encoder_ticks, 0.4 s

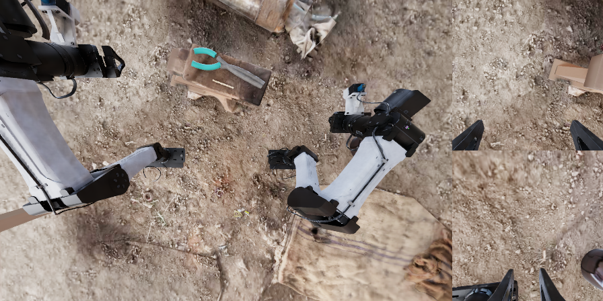R joints -37 53 54 -72 -4 -38, 156 -402 167, 30 -14 -94, 0 -99 15, 29. L joints 14 75 93 -81 6 12, 272 350 304, 45 1 -89, 2 -100 0, 94. Camera 47 7 718, -3 0 -100, 2 -100 0
1624,2653,2660,1233,2001,1616,29,2208,2901,3105,1122,2119,2180,94

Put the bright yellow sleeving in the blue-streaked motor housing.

1813,2647,2681,1185,2005,1652,29,2208,2901,3105,1122,2119,2180,95
